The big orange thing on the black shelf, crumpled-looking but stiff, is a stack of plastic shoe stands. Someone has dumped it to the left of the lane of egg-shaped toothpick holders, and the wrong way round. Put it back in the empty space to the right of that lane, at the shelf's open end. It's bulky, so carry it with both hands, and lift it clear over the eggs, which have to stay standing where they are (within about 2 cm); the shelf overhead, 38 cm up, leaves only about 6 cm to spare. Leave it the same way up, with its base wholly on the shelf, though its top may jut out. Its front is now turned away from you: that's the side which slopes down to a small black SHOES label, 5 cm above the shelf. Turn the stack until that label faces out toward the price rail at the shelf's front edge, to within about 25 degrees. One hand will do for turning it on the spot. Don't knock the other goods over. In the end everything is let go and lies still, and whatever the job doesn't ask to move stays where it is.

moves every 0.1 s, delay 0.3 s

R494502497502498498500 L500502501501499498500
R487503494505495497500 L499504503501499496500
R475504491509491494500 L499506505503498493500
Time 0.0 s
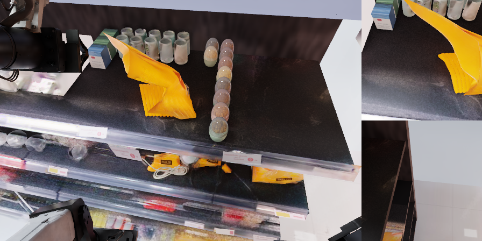C549 R643555329508556583600499491093 L440557346508558581600500490092

R466497487514488490500 L500506506505498490500
R457494488517486487500 L499509506505497487500
R454494489518484486500 L499508506505497486500
R460493493516486488500 L500505505504497487500
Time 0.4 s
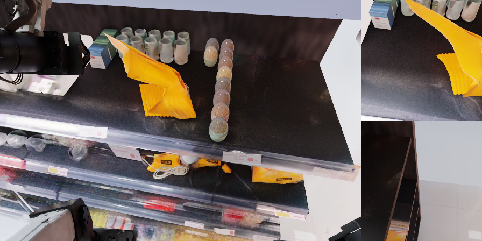C549 R640560327504554584600500495092 L440560348509557582600497491092

R461494495516486488500 L501505505504498486500
R458497495516486487500 L500505506505498486500
R457498495515487488500 L500506505504498486500
R457497497515488487500 L501507506503498485500
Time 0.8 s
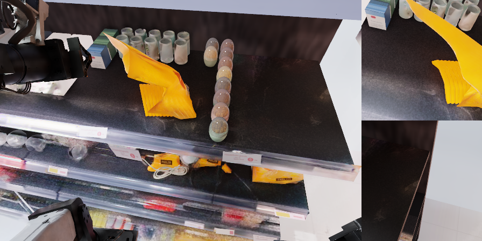C549 R627562324497542591599491507092 L439564350513553584599485495092

R456498499515488488500 L501506507503499485500
R452501500514488489500 L500507508503499484500
R464499501511490493500 L500506506502499487500
R462499503510490494500 L501506506501500487500
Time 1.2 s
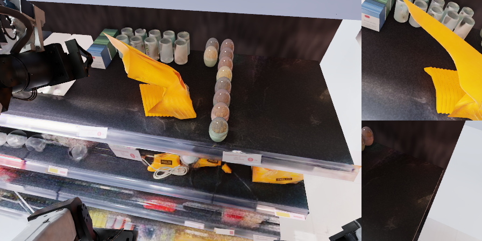C549 R615565323491531595596479516092 L438567353516547586596473497092

R460502505509491494500 L500505508501500487500
R451505505509490495500 L499507510501500486500
R462503503506493500500 L500506507500500489500
R464506504504494503500 L501505507500500488500
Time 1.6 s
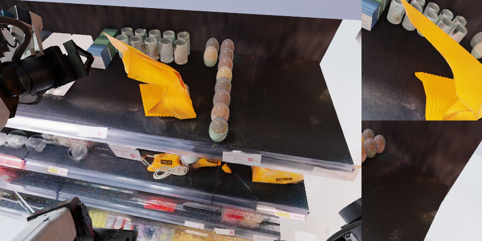C549 R604566323486522597591465522092 L438570355521543588592461497092

R462508506504494502500 L500504509501500488500
R458513508503494502500 L499506511500500487500
R470510505501497503500 L499506508499500489500
R474510507500499503500 L499504508499500489500
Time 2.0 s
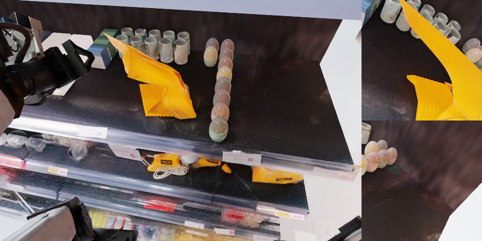C549 R591567325478514597584452526092 L438572358525540588587451498092

R472512510501500500500 L499503510500500489500
R465512511502499497500 L499505512499501487500
R479510509501503499500 L499505508499501489500
R483509511501505498500 L499504508499501489500
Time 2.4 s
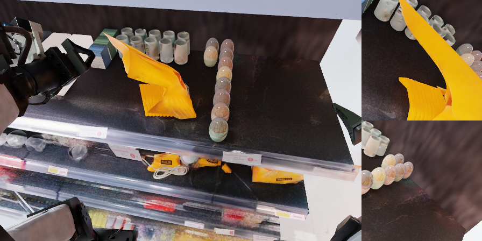C549 R577569327469510595579448531092 L437574362529537588582442498092

R479509513503505496500 L500502510499501490500
R472510515504503495500 L499503512498501488500
R485508512503506496500 L499501510499501491500
R488510514502507496500 L499497511500501491500
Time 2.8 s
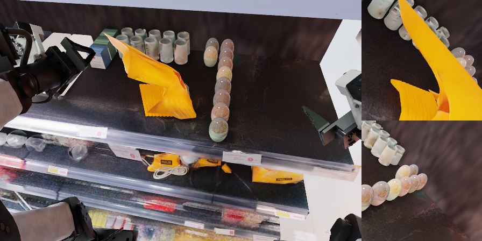C549 R566572330463509593575445535092 L437576365532535588576435499092

R482511517502506495500 L499495513500501491500
R473515518502504494500 L498496515499502490500
R485514514501506494500 L498492513501502492500
R486514515501506493500 L498486516502502492500
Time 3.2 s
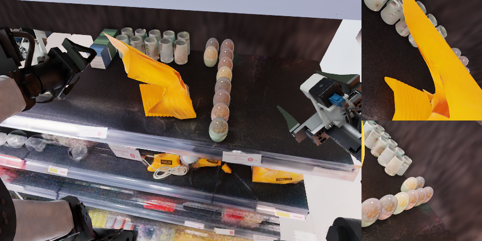C549 R555574333459506591571438535092 L437579368536535586569428501092

R480510516504505493500 L497483518503502492500
R471513516504502492500 L497485520502502491500
R482515512501504493500 L497486516502501493500
R483514512502504492500 L498486516501502493500
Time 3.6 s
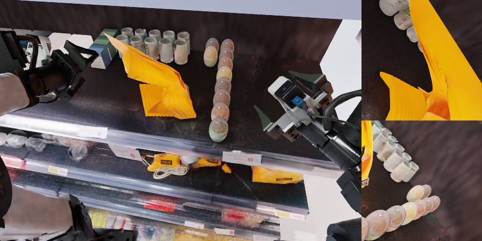C549 R545577337457505590567435536092 L438583371540536584561421504092

R477508513505502493500 L498485518502502493500
R468509515505500492500 L498486521502503492500
R477507513504502493500 L499487517502502493500
R476497515507502494500 L500487517501503493500
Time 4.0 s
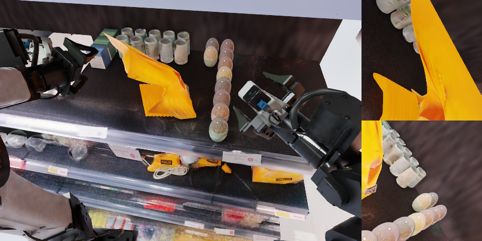C549 R533581342454505589561429535092 L437584375544534583553416506092

R471493517509501495500 L500486518501503492500
R464497519508499494500 L499486521501503492500
R474497515506500495500 L500487517501503493500
R473497515507500495500 L500487517501503493500
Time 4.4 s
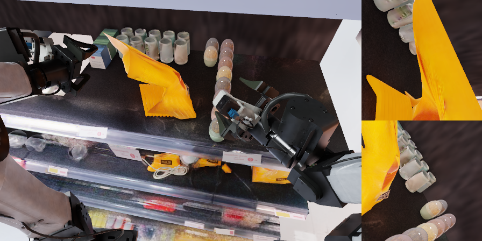C549 R523587345452507588554424536092 L437585380547533582546412508092

R469495516509499495500 L500487519501503493500
R461499517508498494500 L499488521500503492500
R472498513507499495500 L500488517501503493500
R474496512507500496500 L500487516501503494500
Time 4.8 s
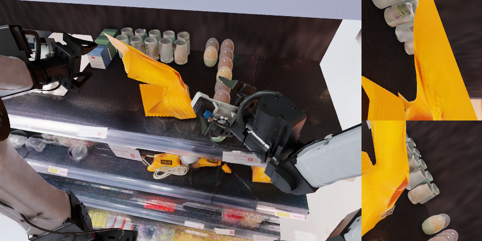C549 R512589349450506586548419534092 L436586384551532580539409511092

R477495512507500497500 L501487515502503495500
R475496511507500497500 L501487516502503495500
R479495510506500498500 L502489514501503496500
R483494508505500498500 L502488512502503497500
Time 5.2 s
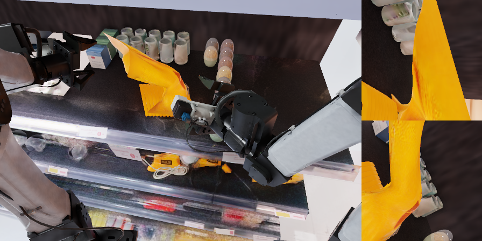C549 R502592353447505585542415532092 L435586388553530579532406514092

R486493507505500499500 L502487511503503497500
R488493506505500499500 L503488510502503498500
R488494506504500500500 L503488510502503498500
R488493506504500500500 L503487510503503498500
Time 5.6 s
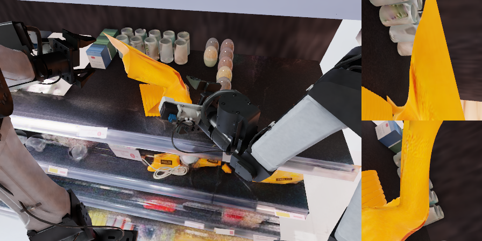C549 R497593355446505584539413530092 L435587390555530578528405516092

R488493506504500500500 L503489510503503498500
R488493505504500500500 L503490510502503498500
R491493504504501500500 L503488510503503499500
R493492503503501501500 L503486509504503500500
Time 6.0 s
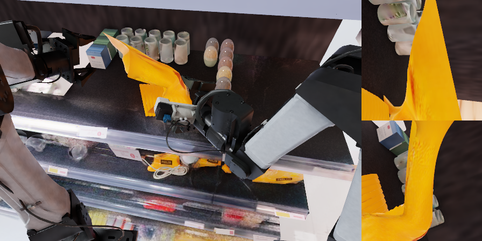C549 R494594357445504583536411529092 L435587391556529578525405517092

R495491503503501501500 L503487507504503500500
R496491503503501502500 L503488507504503501500
R496492503503501501500 L502489507504503501500
R496492503503501501500 L502489507504503501500
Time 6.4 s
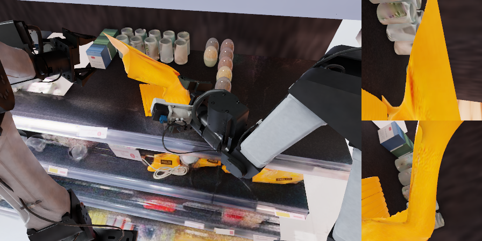C549 R492595357444504583535411528092 L435587392557529577524405518092

R497494502 L502491505503502501500
R499496501 L502495502
L501498501
hold
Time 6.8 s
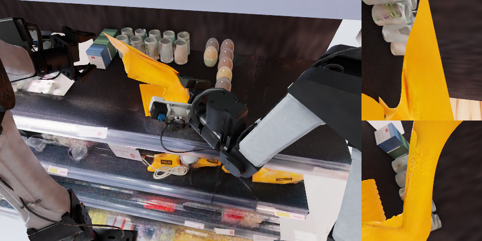C549 R491593358445502583536410526092 L435585393558527577524404516092

hold
R494499509 L505503508498500502500
R488499517 L511507516494500504500
R482499527 L517512525491500507500
R480501532 L517515532490498511500
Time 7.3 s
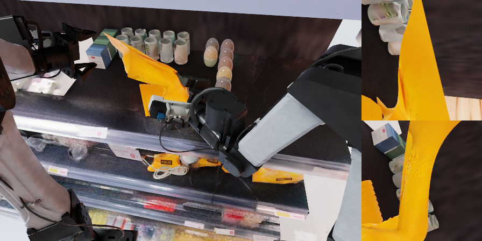C549 R491592358445501584536410525092 L436584394559527576524404514092

R484502526 L510513527493497511500
R488502524 L507514525494496511500
R491504523 L504514522494496510500
R492504523 L505514521493496509500
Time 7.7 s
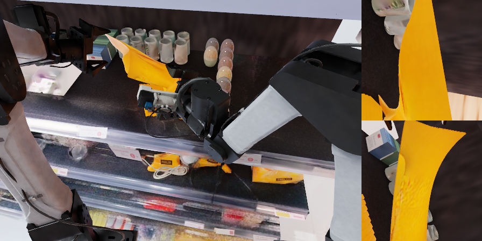C549 R483591366445500584537410524092 L444587401561537570529407524092

R494504520 L504513518494497508500
R497504515 L500509513496496506500
R499505513 L499508511497497506500
R500506512 L499508509496497505500
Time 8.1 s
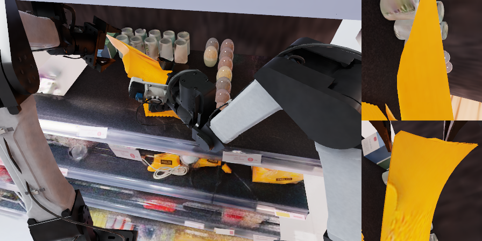C549 R478591372445500584537410524092 L448591408558547567536412530092

R500506512 L500509509497497505500
R500505512 L500509508497497504500
R500505512 L500509507496497504500
R500505512 L500508507496497504500
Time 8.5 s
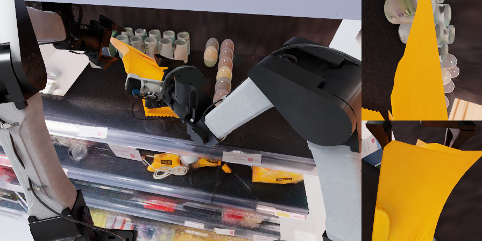C549 R476591375445500584537410524092 L450592411556551566540414533092

R502505510 L499507506497498504500
R503505508 L497506504498498503500
R504505506 L495506502498497502500
R505506506 L495505501498497502500
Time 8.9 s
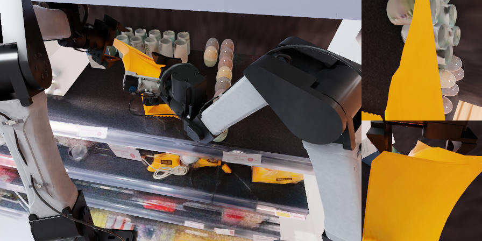C549 R474591378445500584537410524092 L451593413554554564542416535092

R505506505 L495505501498497502500
R505506505 L496505501499498502500
R504504504 L497504501
R501503502 L498503500
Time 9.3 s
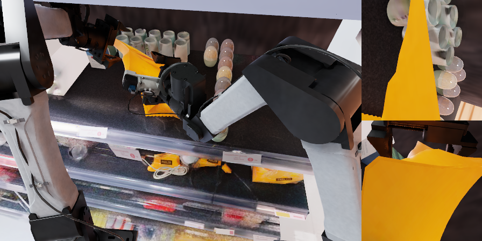C549 R474591378445500584537410524092 L451594414554555564543417536092

L498502500
hold
hold
hold
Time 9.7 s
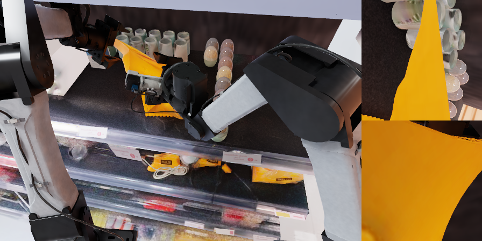C549 R475592379445501584536410525092 L451594414552556564543418537092

R501500500500500500460 L500501499500500500460
R501500500500500500460 L500501499500500500460
R501500500500500500460 L500501499499500500460
R501498500500500501460 L500501499499500500460
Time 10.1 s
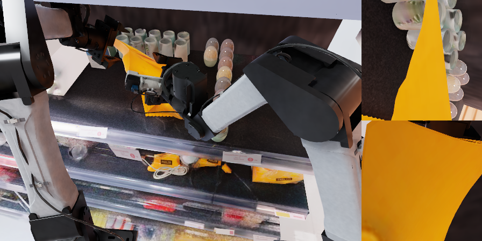C549 R475592379445501583536410526082 L451595414552556564543418537082

R501495501501501501460 L500501499500500500460
R499498498499499500466 L503497501503503501470
R500499498499500501466 L503496501505505502471
R500499498499500502466 L503496501505505503471
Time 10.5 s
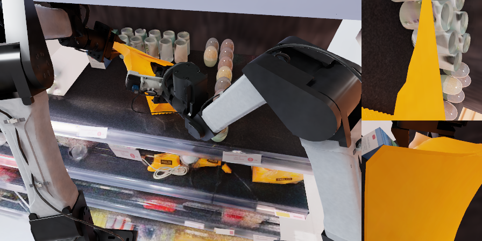C549 R475592380445501584536410525034 L450596414550559564540419543030

L503496501505505503472
R499497497499498500490 L500495498506503501490
R498495495500497499490 L497494495506501500490
R495492490501493497490 L491492486506497498490
R493488486501489496490 L484489478507494497490
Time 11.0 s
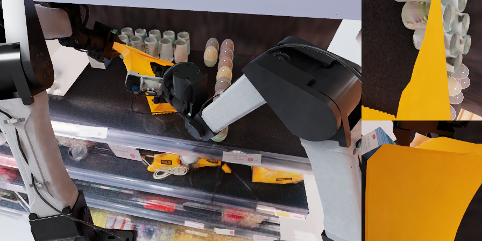C549 R475592380445501583535410525034 L450596414550559564539419544029

R495485481502487495490 L483486472507492497490
R497482478502486495490 L486484469507491496490
R501478475503485496490 L491479466507490495490
R503474475504485497490 L493475466508490495490
